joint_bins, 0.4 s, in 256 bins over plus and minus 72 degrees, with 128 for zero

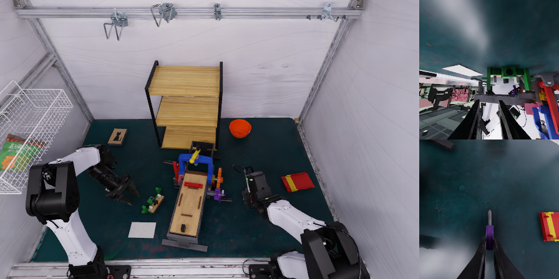R joints 18 72 27 -7 13 -2, 297 -252 42, 63 -5 -77, 18 -96 21, 13. L joints 5 109 71 -80 38 -50, 248 222 78, -31 -64 -70, 90 -44 1, 32. Camera -139 -67 873, 66 0 -75, -1 -100 0

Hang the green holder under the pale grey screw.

128 128 128 128 128 128 0 125 128 123 136 130 124 87
